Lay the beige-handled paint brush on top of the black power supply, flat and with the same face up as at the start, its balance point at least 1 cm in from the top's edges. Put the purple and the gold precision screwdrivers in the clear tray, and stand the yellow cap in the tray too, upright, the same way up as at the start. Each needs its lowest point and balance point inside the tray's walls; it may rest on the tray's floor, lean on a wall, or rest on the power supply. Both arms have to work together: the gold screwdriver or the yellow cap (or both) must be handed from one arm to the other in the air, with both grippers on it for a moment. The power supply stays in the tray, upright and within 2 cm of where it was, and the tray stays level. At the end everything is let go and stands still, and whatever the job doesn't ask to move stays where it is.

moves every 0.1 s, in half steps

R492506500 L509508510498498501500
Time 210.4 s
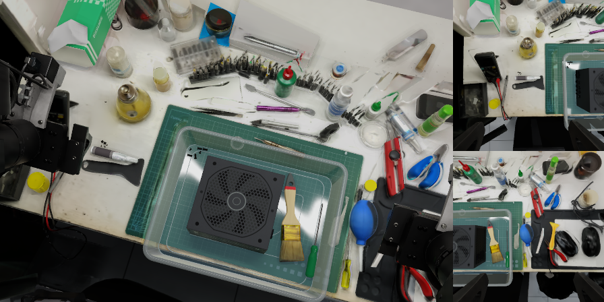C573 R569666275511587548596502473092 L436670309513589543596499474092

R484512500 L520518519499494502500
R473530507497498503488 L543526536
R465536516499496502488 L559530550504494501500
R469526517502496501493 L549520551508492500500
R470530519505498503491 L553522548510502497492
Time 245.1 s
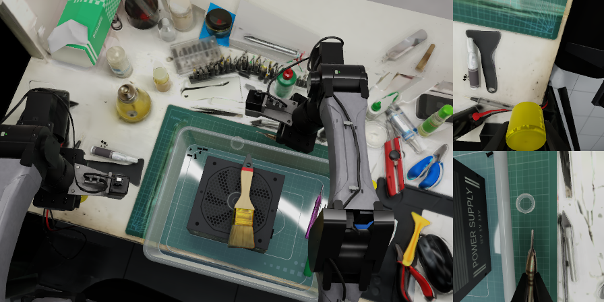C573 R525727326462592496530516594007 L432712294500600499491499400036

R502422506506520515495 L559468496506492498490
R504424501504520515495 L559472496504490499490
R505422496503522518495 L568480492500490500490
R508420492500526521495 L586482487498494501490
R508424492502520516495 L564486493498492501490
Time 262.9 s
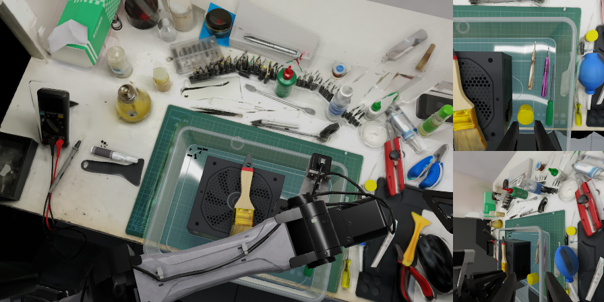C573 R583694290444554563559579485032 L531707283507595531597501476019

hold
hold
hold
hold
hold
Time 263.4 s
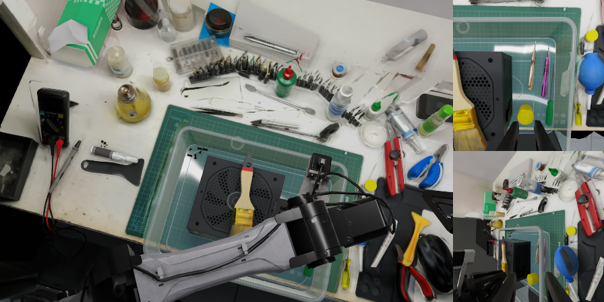C573 R583694290444554563559579485032 L531707283507595531597501476019

hold
hold
hold
hold
hold
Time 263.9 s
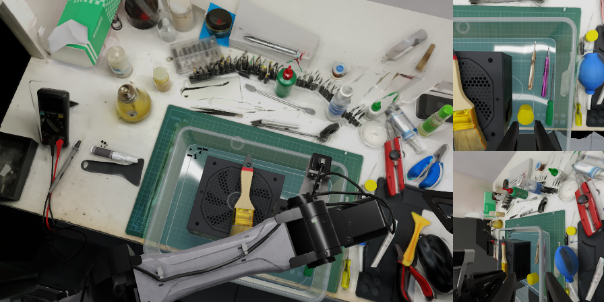C573 R583694290444554563559579485032 L531707283507595531597501476019

done
